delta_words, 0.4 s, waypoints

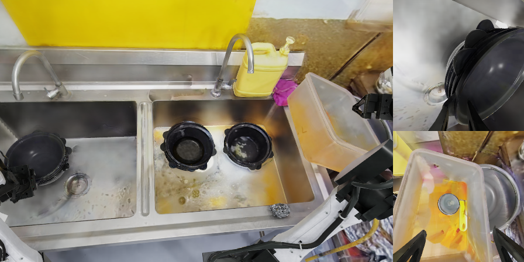R 556 515 430, 1 81 58, 100 1 -2, 91. L -451 875 314, -7 89 45, -26 -45 85, 23. Camera 1000, 10 84 53, 99 -12 0

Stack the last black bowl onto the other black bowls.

R right 0 open 1 L right 1 up 32 near 10 tipnear 5 ccw 1 tipright 1 open 1
